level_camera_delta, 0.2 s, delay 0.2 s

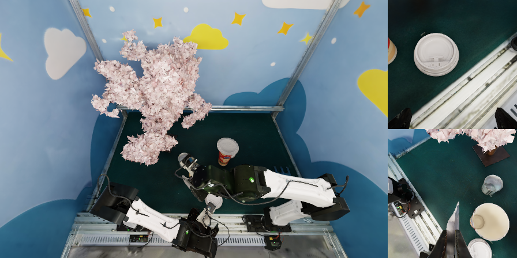R -3 577 228, -57 71 40, 63 6 78, 9. L 71 814 143, 48 71 52, 78 -7 -63, 91. Camera 888, 1 77 64, 100 -1 0

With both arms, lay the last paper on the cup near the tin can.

R492525522506511497496 L491509501504505506501
